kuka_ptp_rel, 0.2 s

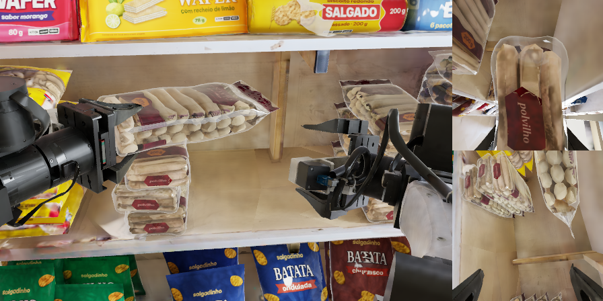R joints -28 40 23 -11 -64 -95, 246 -186 208, 76 62 -20, 36 -14 92, 91. L joints -29 35 27 1 11 -89, 240 62 275, 77 -63 -11, 8 -7 99, 52. Camera -249 -23 534, 85 -7 -52, -8 -100 0

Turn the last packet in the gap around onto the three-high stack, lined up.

R: PTP_REL {A1 -0.20, A2 -0.03, A3 -0.23, A4 0.32, A5 -0.16, A6 0.33}
R: GRIP(91.6)
L: PTP_REL {A1 -7.13, A2 5.82, A3 -1.71, A4 9.18, A5 -14.49, A6 -0.82}
L: GRIP(45.8)
